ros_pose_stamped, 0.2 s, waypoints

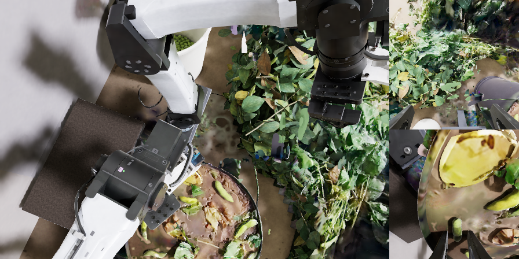R 29 22 331, 0 -3 -100, 87 -50 1, 26. L 277 277 494, 45 0 -89, -1 -100 0, 95. Camera 119 20 962, -10 25 -96, 94 35 -1
right_pose: {position: {x: 0.0286, y: 0.0218, z: 0.3306}, orientation: {x: 0.866, y: 0.500, z: -0.009, w: 0.013}}
right_gripper: {position: 0.0261}
left_pose: {position: {x: 0.2768, y: 0.2773, z: 0.4937}, orientation: {x: 0.973, y: -0.004, z: 0.230, w: 0.000}}
left_gripper: {position: 0.0946}

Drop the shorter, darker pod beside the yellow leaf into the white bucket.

right_pose: {position: {x: 0.0299, y: 0.0279, z: 0.3286}, orientation: {x: 0.866, y: 0.500, z: -0.003, w: 0.006}}
right_gripper: {position: 0.0258}
